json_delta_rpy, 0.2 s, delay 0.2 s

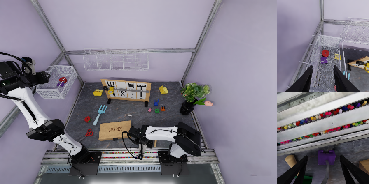R 85 -104 18, 0 -2 -100, 26 96 -2, 78. L 388 525 438, 85 15 -50, 17 -99 -1, 50. Camera -120 -66 886, 63 0 -77, -1 -100 -1

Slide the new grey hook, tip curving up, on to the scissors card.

{"right": {"rotation": {"roll": 0.2, "pitch": 0.1, "yaw": 0.3}, "grip": 0.76}, "left": {"grip": 0.53}}
